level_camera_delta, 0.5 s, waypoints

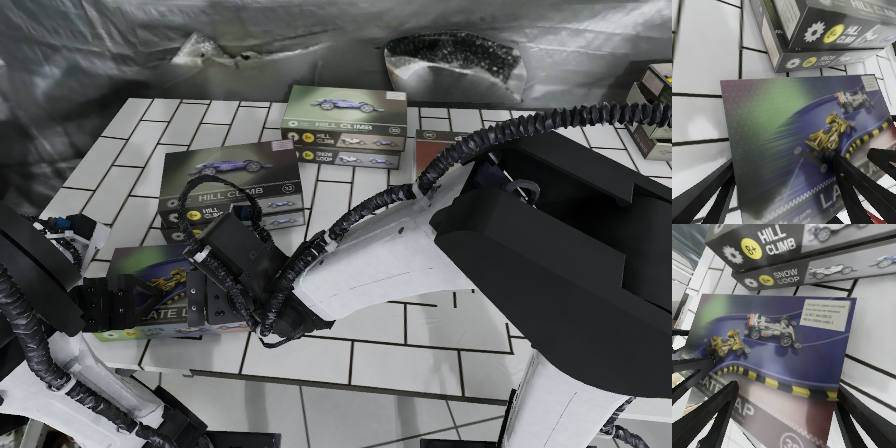R -155 522 308, -48 75 46, 87 37 32, 94. L -301 523 304, 37 74 56, 92 -34 -16, 94. Camera 558, -1 77 64, 100 1 0

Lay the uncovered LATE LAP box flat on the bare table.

R508495504503502499500 L504499492496501497500
